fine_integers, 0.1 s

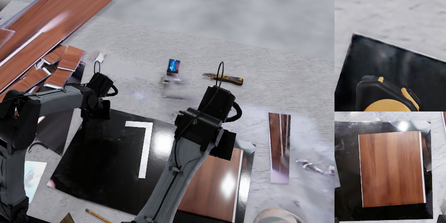R 274 -272 313, 46 0 -89, 0 -100 0, 92. L 455 159 47, 39 16 -91, 32 -95 -3, 51. Camera -194 -309 1035, 59 18 -79, 29 -96 0
27382,-27218,31348,-30477,5,-7443,9220,45518,15868,4708,-29376,-4653,-6447,5143

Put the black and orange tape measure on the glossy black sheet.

27394,-27218,31366,-30474,8,-7457,9220,45347,15637,5650,-29094,-5092,-7369,1023
